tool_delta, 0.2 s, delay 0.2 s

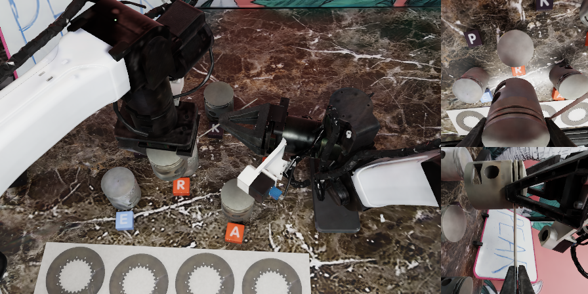R 0 560 347, -97 1 24, -1 -100 1, 2. L -93 555 296, 1 100 1, 99 -1 -15, 57. Camera 713, -2 88 48, 100 2 0

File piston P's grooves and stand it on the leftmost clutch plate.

R453501466499484507498 L441458499502496500459
